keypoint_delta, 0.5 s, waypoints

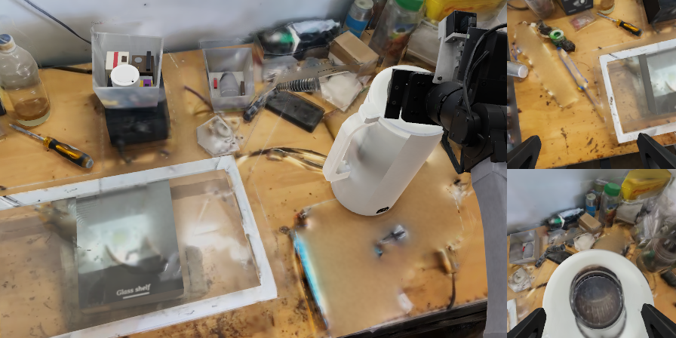R 308 567 490, 4 64 77, 100 0 -5, 92. L -399 583 242, -5 87 49, 100 3 6, 92. Camera 893, 8 85 51, 100 -10 0

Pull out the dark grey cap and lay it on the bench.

R503522512505504496495503498
